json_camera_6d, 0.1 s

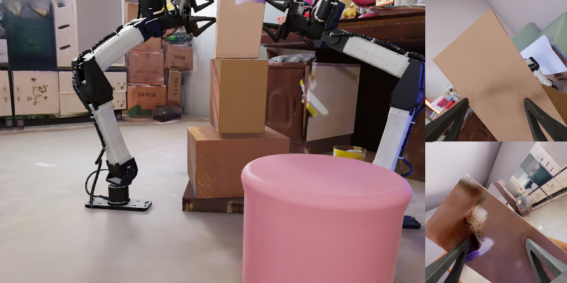R 168 -405 1137, -90 -40 18, -6 51 86, 94. L -5 -411 1132, 97 -17 -15, 6 84 -54, 90. Camera 439, 2 -98 -20
{"right": {"position": [0.168, -0.405, 1.137], "rotation": [0.432, -0.765, 0.477, -0.055, 0.506, 0.861], "gripper": 0.094}, "left": {"position": [-0.005, -0.411, 1.132], "rotation": [-0.218, -0.514, -0.830, 0.060, 0.842, -0.537], "gripper": 0.090}}

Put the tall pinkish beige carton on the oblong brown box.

{"right": {"position": [0.149, -0.380, 1.142], "rotation": [0.358, -0.784, 0.507, -0.056, 0.525, 0.849], "gripper": 0.093}, "left": {"position": [0.008, -0.390, 1.153], "rotation": [-0.164, -0.554, -0.817, 0.055, 0.821, -0.568], "gripper": 0.090}}
